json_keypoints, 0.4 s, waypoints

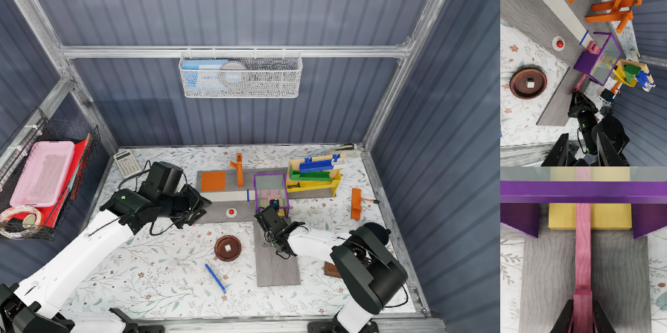R 305 -127 37, 51 2 -86, 4 -100 -1, 14. L 285 81 258, 40 -52 -75, 51 -55 66, 25. Camera -113 -45 925, 63 0 -78, -2 -100 -1
{"right": {"points": [243.6, -129.7, 140.4, 304.2, -109.7, 37.3, 305.5, -143.9, 37.1]}, "left": {"points": [236.9, 143.4, 348.2, 296.5, 68.2, 272.7, 273.4, 93.2, 243.0]}}

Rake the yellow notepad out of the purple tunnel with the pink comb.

{"right": {"points": [238.5, -131.4, 139.3, 297.8, -113.8, 35.2, 298.7, -146.6, 35.3]}, "left": {"points": [236.8, 143.4, 348.3, 296.6, 68.0, 273.0, 273.3, 93.2, 243.1]}}
